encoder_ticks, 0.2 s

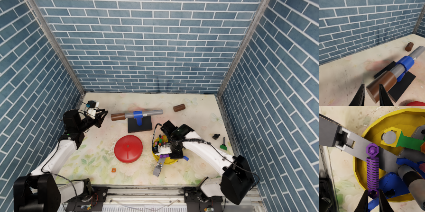R joints 40 80 62 -69 -4 -55, 176 -145 118, -1 8 -100, 100 9 0, 15. L joints 6 69 41 10 35 10, 379 245 232, 83 -49 -27, -51 -86 1, 20. Camera -108 -59 899, 63 -1 -78, 0 -100 2
2501,2961,2756,1261,2003,1419,15,2113,2834,2513,2160,2443,2158,20

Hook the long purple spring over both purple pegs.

2474,2947,2743,1260,1991,1398,0,2113,2834,2513,2160,2443,2158,22
